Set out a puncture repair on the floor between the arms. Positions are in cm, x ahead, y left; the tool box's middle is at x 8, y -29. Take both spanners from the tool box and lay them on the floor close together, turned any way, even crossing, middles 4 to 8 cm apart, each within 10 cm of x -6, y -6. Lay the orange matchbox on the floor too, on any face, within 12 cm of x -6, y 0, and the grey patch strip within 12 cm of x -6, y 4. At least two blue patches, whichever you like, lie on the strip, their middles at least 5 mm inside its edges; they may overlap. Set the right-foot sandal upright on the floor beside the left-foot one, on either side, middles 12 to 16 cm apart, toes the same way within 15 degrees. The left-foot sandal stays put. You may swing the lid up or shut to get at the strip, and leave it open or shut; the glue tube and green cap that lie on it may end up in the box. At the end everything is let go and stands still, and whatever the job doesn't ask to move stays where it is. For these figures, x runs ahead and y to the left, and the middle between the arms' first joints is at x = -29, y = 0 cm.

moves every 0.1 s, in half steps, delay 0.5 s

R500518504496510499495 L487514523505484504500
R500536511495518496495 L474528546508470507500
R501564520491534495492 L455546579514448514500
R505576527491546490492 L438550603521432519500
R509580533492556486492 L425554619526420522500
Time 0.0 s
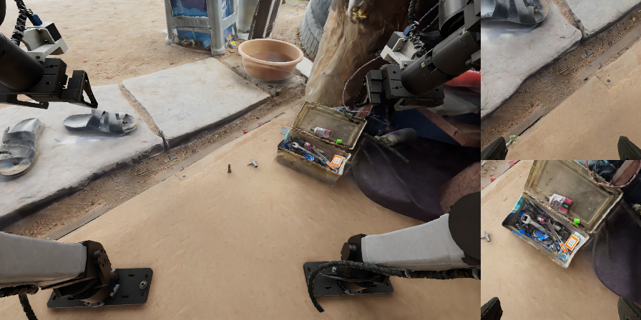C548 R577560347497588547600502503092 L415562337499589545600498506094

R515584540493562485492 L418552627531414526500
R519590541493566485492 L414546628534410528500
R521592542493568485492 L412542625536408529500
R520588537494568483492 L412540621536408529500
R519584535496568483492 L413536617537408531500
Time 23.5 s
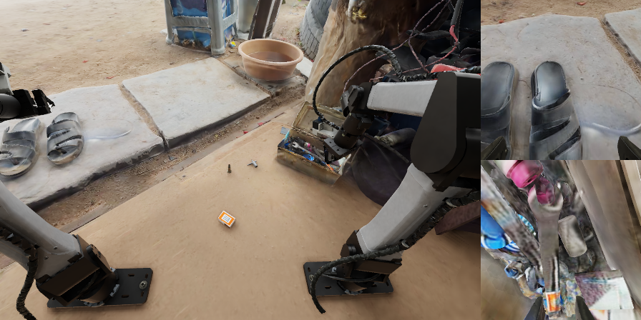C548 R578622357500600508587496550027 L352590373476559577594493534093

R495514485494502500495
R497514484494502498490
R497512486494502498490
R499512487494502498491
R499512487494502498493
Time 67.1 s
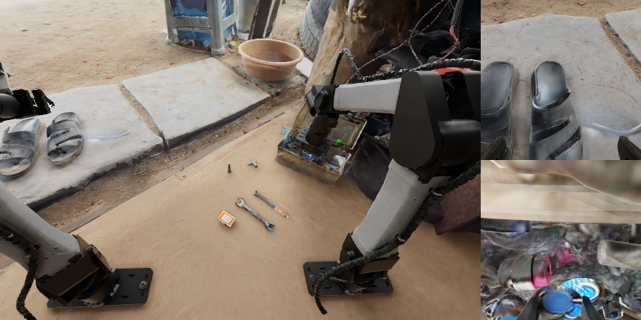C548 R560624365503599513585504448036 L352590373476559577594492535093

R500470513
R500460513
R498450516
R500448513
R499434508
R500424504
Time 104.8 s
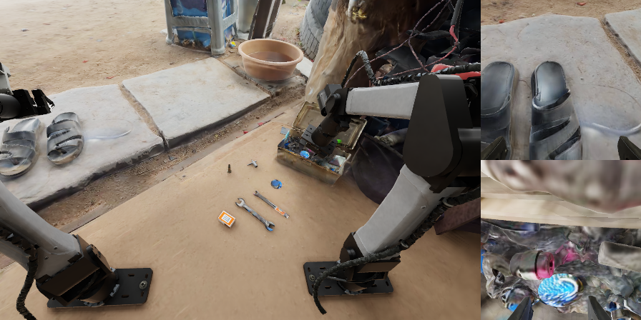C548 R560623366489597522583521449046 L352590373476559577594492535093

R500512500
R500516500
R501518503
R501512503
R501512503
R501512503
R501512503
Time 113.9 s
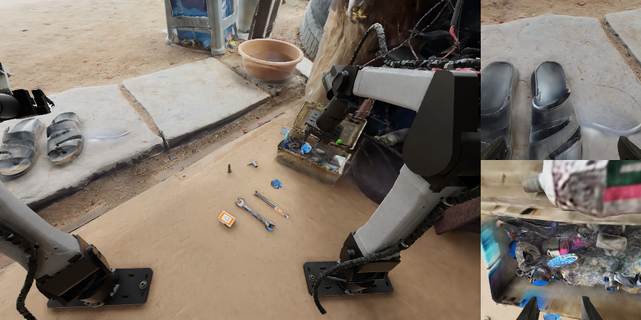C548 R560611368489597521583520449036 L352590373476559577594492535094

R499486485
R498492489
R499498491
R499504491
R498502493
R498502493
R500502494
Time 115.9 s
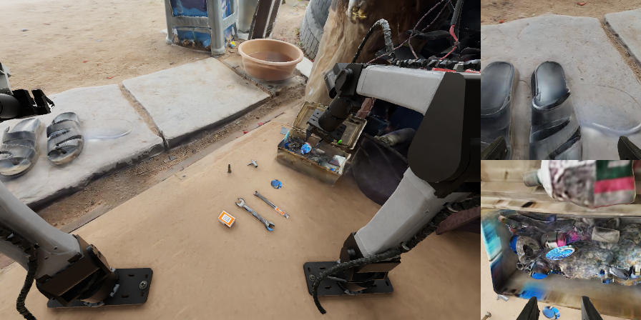C548 R561609366490597522583520449036 L352590373476559577594492535094

R503506503520466480500
R500500513526460478514
R500494522530456477507
R501494526533454476500
R501496526533454476504
R501496526533454474505
R499498532533458476507
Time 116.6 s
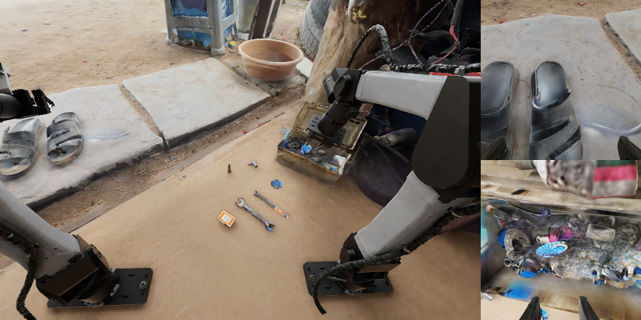C548 R561611363495597525591515462041 L352590373476559577594492535094

R500500534529462479500
R499502536523472485500
R497502535518482492500
R496502535514490497500
R495508530511494498500
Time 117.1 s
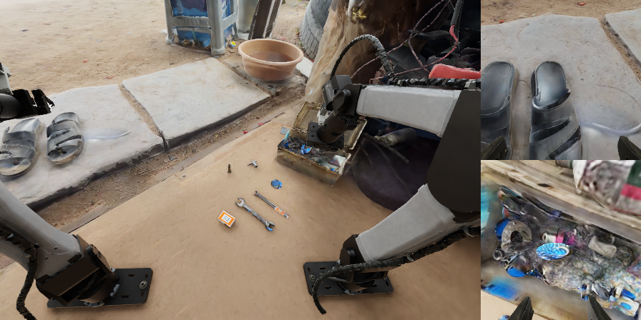C548 R562613363499593536599506487047 L352590373476559577594492535094

R495512524507496498500
R496514518
R496512516
R495510513
R495508513
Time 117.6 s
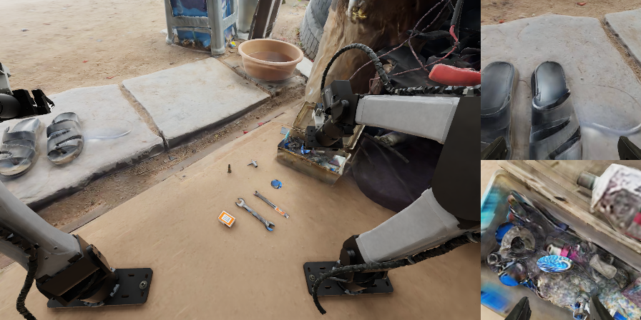C548 R562614366500590544600501498049 L352590373476559577594492535094

R495510513
R495510513
R495510513
R495510513
R495508513
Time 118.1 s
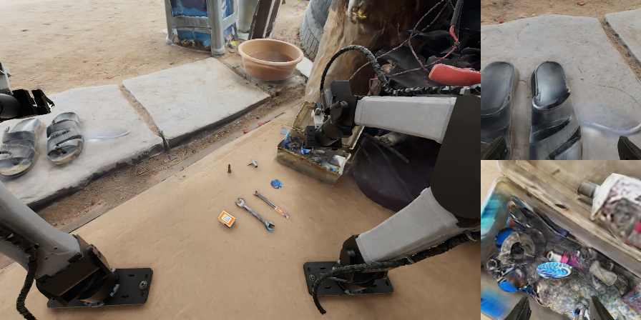C548 R563614367500590544600500498049 L352590373476559577594492535094

R496506509
R497502507
R496500505
R497500503
R497500503
R497500503
R497500503
R497500503
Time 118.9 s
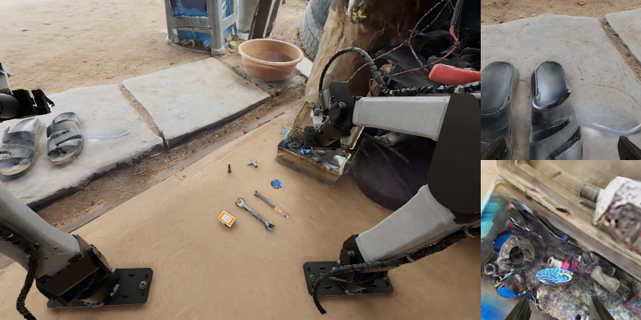C548 R562615368500589545600500499049 L352590373476559577594492535094

R497500503
R497502503
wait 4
R498508506500504500500
R498516510500508500500
R498520512500510500500
R501518513502512501500
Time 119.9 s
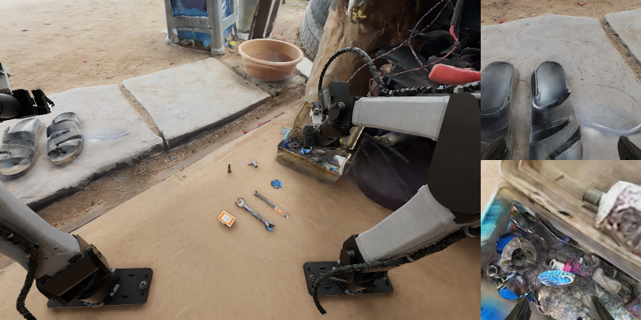C548 R562615369500589545600500499049 L352590373476559577594492535094

R503514514502510501500
R503512514502508501500
R502514511501506503500
R502512511
R503506510
R502504505
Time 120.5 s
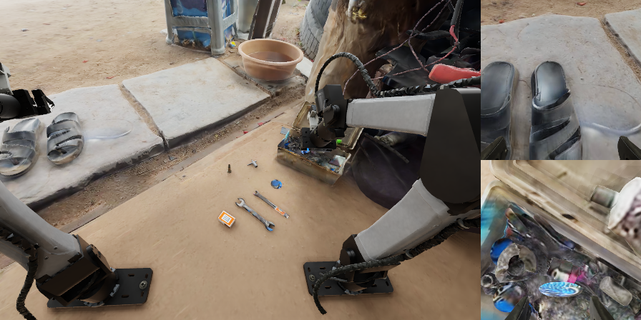C548 R561620370502589545600500497049 L352590373476559577594492535094

R503500503
hold
hold
hold
hold
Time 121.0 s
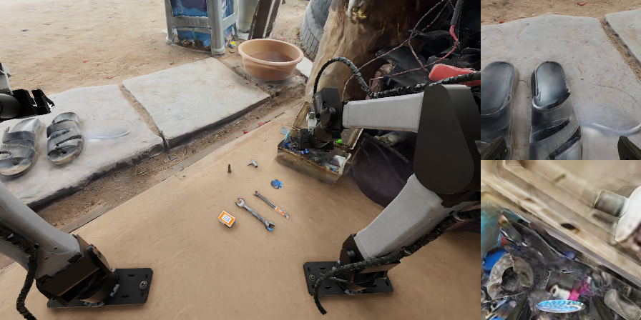C548 R561621372502589545600500496049 L352590373476559577594492535094

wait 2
R500500500500500500495
R500500500500500500495
R500500500500500500495
R500500500500500500495
R500500500500500500495
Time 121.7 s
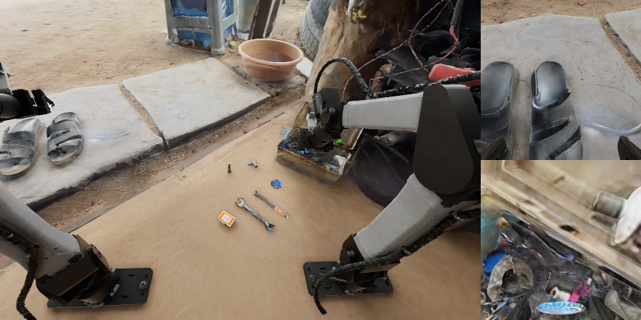C548 R561621372502589545600500495049 L352590373476559577594492535094

R500500500500500500495
R500500500500500500495
R500500500500500500495
R500500500500500500495
R500500500500500500495
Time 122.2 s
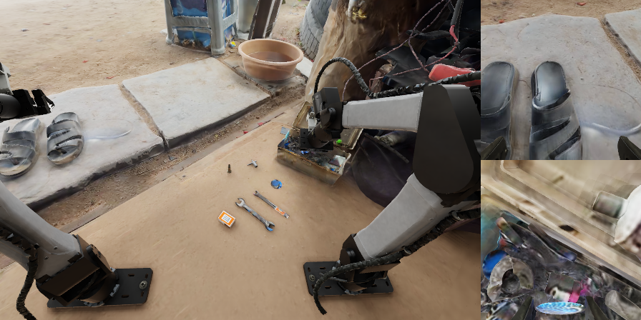C548 R561621372502589545600501495040 L352590373476559577594492535094

R500500500500500500495
R500490496500500500509
R499480491
R498470489
R499462485
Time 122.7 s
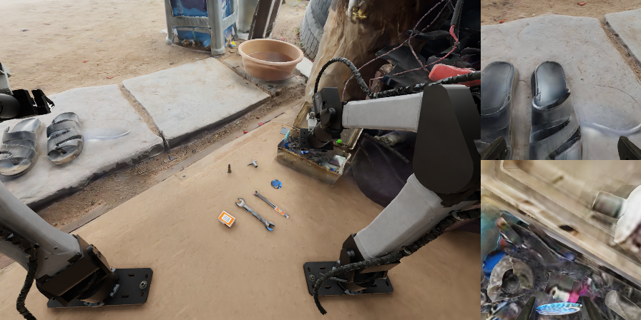C548 R561621372502589545600501494037 L352590373476559577594492535094

R502446484
R501432485
R500422489
R500418489
R499438491
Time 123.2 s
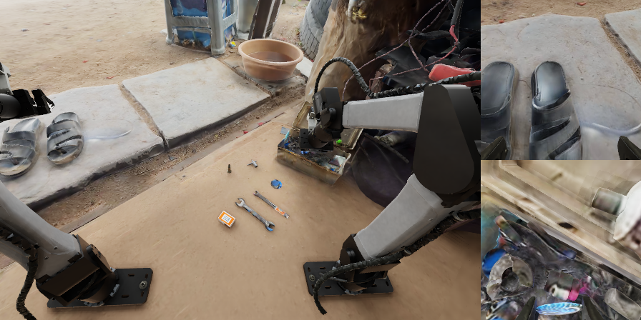C548 R561621371502590544600501494037 L352590373476559577594492535094

R499458491
R498474493
R498478495
R498474499
R497474501
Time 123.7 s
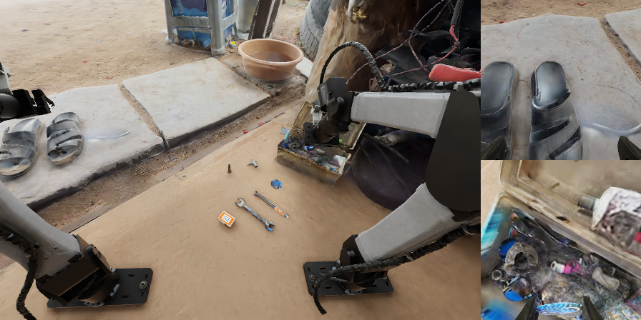C548 R562611369502589545600501494037 L352590373476559577594492535094

R497474501
R497474501
R497474503
R497474503
R497474503
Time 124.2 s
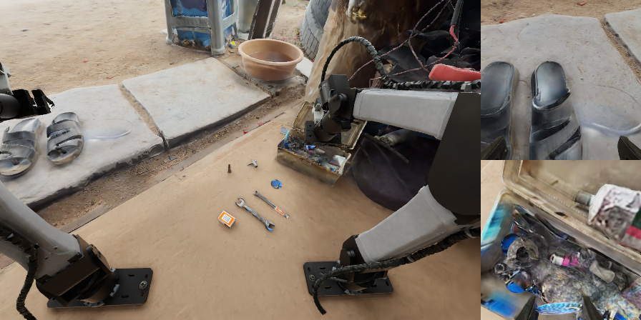C548 R562612368502590543600501493037 L352590373476559577594492535094

R497474503506498500500
R497474503
R486470482494486500500
R472466462481474499500
R461472438471462498500
R455486421465454497500
R456512402458448493500
R458526397457446490500
R460534397455446489500
R464544397455446489500
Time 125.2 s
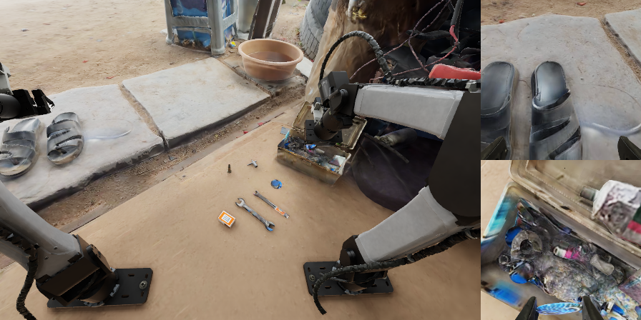C548 R559608365501592538600499501037 L352590373476559577594492535094

R470554397452446486500
R476562399450446485500
R481568409459460489500
R485570420472476494500
R492568437482488497500
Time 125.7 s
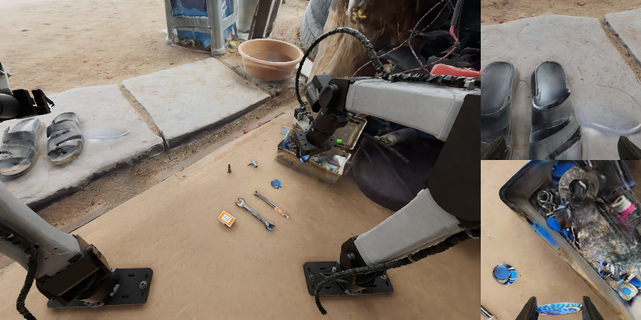C548 R550613349499599514594496534037 L352590373476559577594492535094

R493564463491494501500
R493552485
R493550491
R495532492
R495520490
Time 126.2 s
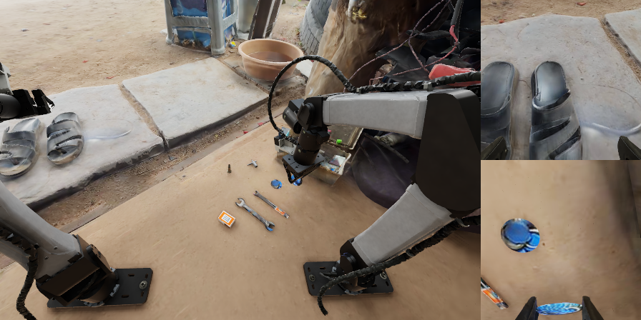C548 R546626335504600496585499553037 L352590373476559577594492535094

R496510488
R497508484493500502500
R499508480491500501500
R500508478491498501500
R500508478491498501500
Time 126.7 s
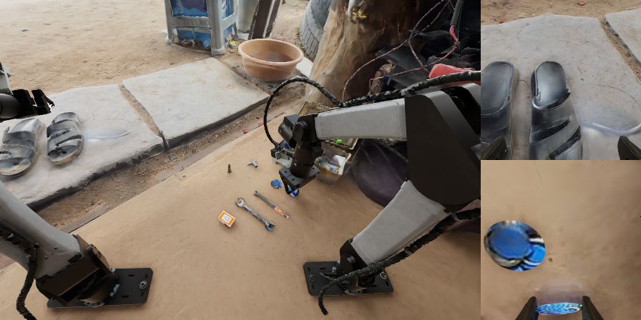C548 R546632336503600498585498553037 L352590373476559577594492535094

R500508478491498501500
R500508478491498501500
R500508478491498501500
R500508478491498501500
R500508477491498501500
R500508477491498501500
R501506481491498501500
R500504483492498499500
R500504483492498499500
R500504483491498501500
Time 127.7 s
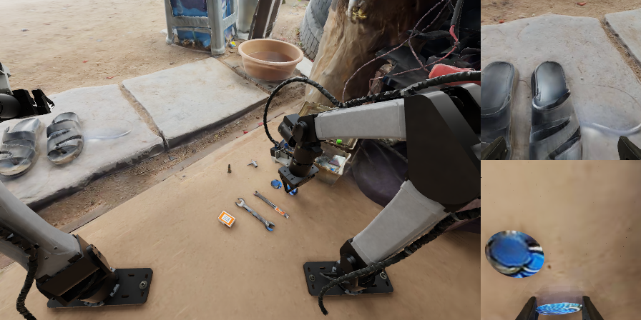C548 R545632336503600499585498553037 L352590373476559577594492535094

R500504483491498501500
R500504483492498499500
R500504483492498499500
R500504483491498501500
R500504483491500501500
R500504483491498501500
R500504483491498501500
R500496483491498501519
R500488483491500501519
R500464483492500499510
R499440487494498500500
R497416497497500501500
R499404504
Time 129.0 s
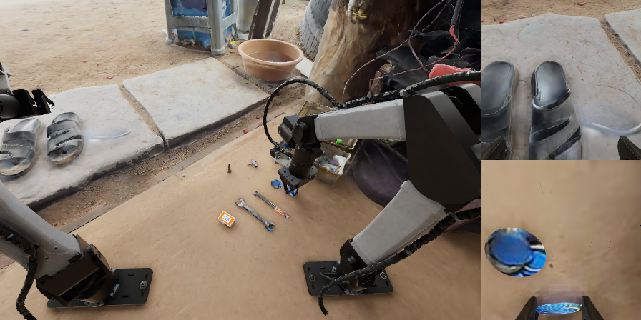C548 R545632336503600498585499553045 L352590373476559577594492535094

R498408533506520500495
R500418562511540500495
R500428592517556500493
R504438608520566499495
R508444616520572497492
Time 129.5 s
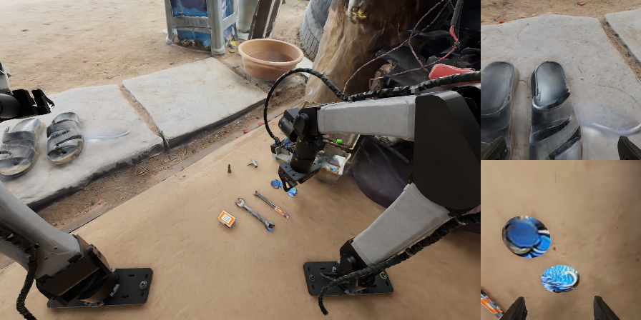C548 R545623337503600498585499553055 L352590373476559577594492535094

R508442621523574496494
R517444626527576495493
R529450626528578493495
R548462627532578484500
R563470628534578477500
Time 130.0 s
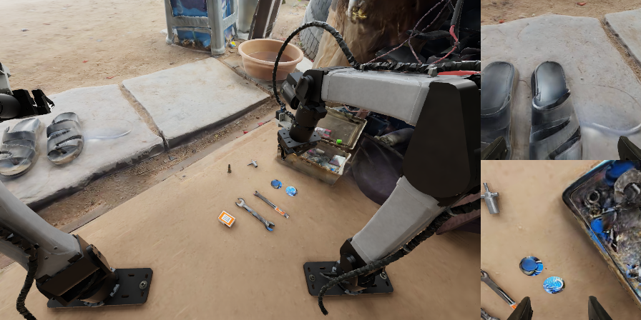C548 R541608357501599512596496526044 L352590373476559577594492535094

R575480624535578468500
R585484620536578467500
R586492601531568469500
R584500578522556474500
R574512547509538482500
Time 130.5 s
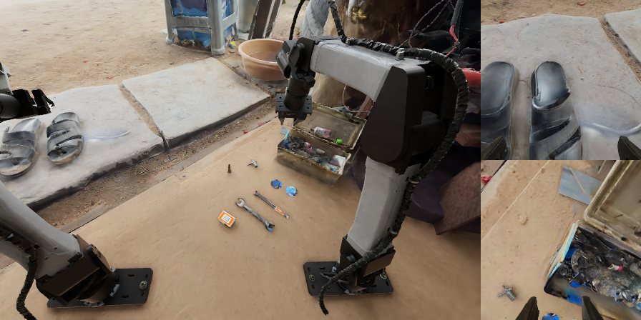C548 R543599384512595529598493481036 L352590373476559577594492535094

R562524528498524489500
R546518509495514492500
R530510500496508492500
R518500496498504493500
R516496497498504493500
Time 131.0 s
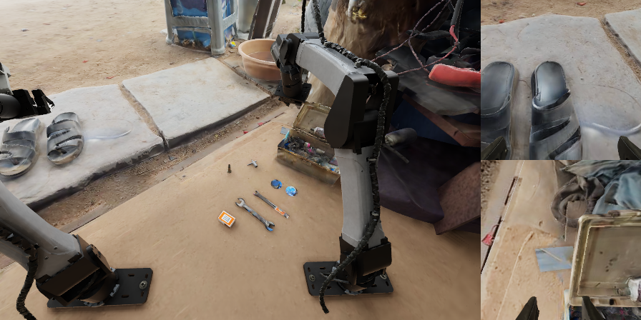C548 R554601406537586536582488444036 L352590373476559577594492535094

R516496497498504493500
R516496497498502493500
R515498499500502494500
R515498499498502493500
R513498499498502493500
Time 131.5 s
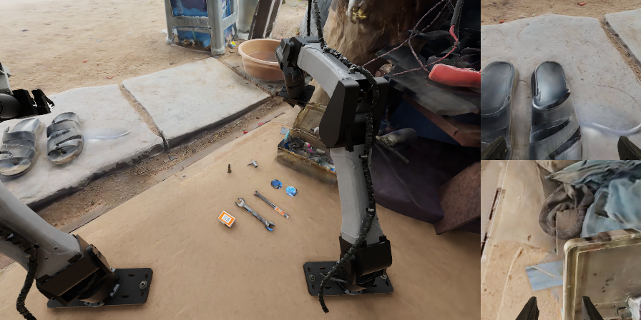C548 R557603407538586533580487442036 L352590373476559577594492535094

R513498499500502494500
R513498499500502494500
R513498499500502494500
R513496500500502494500
R515496501500502494500
R515494501500502494500
R522506504500504494500
R529514507500504494500
R536520507500504494500
